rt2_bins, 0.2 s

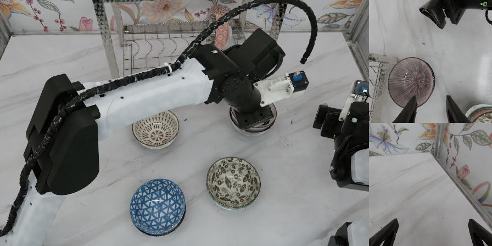R 355 -403 81, 86 -36 -35, -35 -93 9, 93. L 301 -176 147, 27 -51 -82, -96 -20 -19, 40. Camera -123 -3 708, 58 -1 -81, -1 -100 0

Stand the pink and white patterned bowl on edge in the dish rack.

0 128 128 128 128 128 128 0 128 128 128 128 129 128 148
